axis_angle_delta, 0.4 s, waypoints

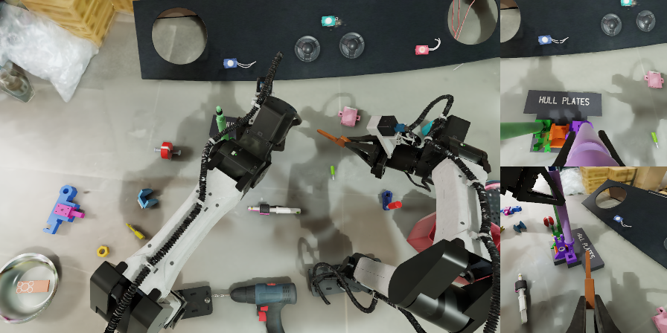R 303 -253 221, 57 73 -37, 78 -62 -1, 8. L 381 -61 239, 70 -24 -68, -26 -96 6, 22. Camera 87 17 829, 30 -5 -95, -15 -99 0

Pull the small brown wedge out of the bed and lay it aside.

right position: 0.0 0.1 0.6; rotation: 0.89 -0.37 0.27 1.7; gripper: 0.0
left position: -0.2 0.9 -2.6; rotation: 0.19 0.15 0.97 21.4; gripper: 0.0
